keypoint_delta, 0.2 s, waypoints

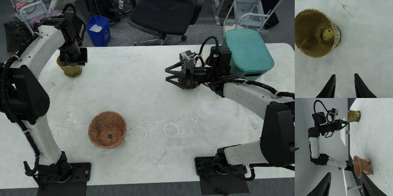R 84 522 375, -98 15 11, 14 99 -3, 53. L -307 596 482, -18 96 20, 98 15 14, 33. Camera 728, 1 89 47, 100 -1 0

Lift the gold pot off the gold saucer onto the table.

R500500500501505500499496500 L480496527523496509513504511
